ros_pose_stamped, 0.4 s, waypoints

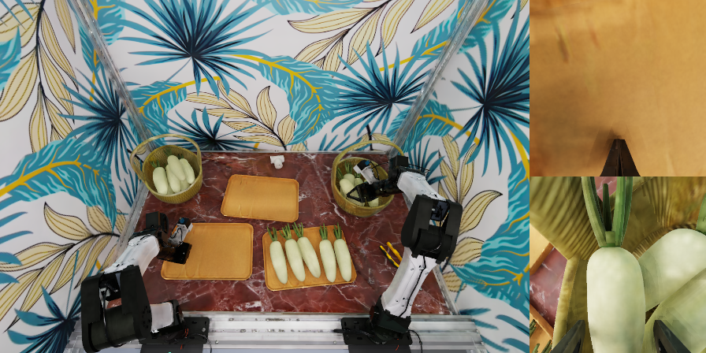R 456 -319 79, 34 55 -76, 54 -78 -32, 61. L 228 313 17, 22 -23 -95, -25 -95 17, 0. Camera -100 37 889, 62 0 -79, 0 -100 1
right_pose: {position: {x: 0.4559, y: -0.3191, z: 0.0792}, orientation: {x: -0.910, y: -0.232, z: -0.247, w: 0.239}}
right_gripper: {position: 0.0613}
left_pose: {position: {x: 0.2280, y: 0.3126, z: 0.0174}, orientation: {x: 0.980, y: -0.116, z: 0.126, w: 0.102}}
left_gripper: {position: 0.0000}

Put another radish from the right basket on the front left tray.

right_pose: {position: {x: 0.4565, y: -0.3144, z: 0.0675}, orientation: {x: -0.913, y: -0.232, z: -0.244, w: 0.231}}
right_gripper: {position: 0.0615}
left_pose: {position: {x: 0.2196, y: 0.3098, z: 0.0045}, orientation: {x: 0.983, y: -0.109, z: 0.101, w: 0.104}}
